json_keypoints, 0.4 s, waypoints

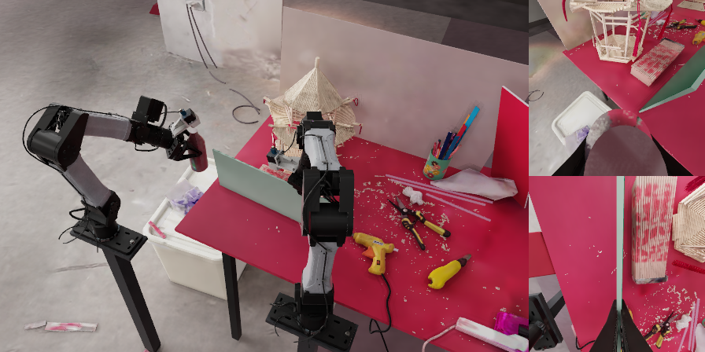R 270 -164 155, 10 18 -98, 99 -12 8, 5. L 328 207 121, 57 -59 -58, -73 -68 -3, 55. Camera -521 -435 1062, 63 30 -71, 43 -90 0
{"right": {"points": [258.3, -185.3, 272.5, 258.1, -162.8, 154.0, 282.5, -165.8, 156.0]}, "left": {"points": [260.1, 277.2, 190.6, 300.9, 181.2, 120.5, 355.6, 232.2, 122.5]}}

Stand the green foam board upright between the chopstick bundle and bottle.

{"right": {"points": [309.2, -185.4, 282.4, 300.7, -156.8, 165.8, 320.7, -158.1, 165.7]}, "left": {"points": [199.5, 249.6, 181.5, 253.8, 163.6, 110.7, 293.2, 211.4, 110.0]}}
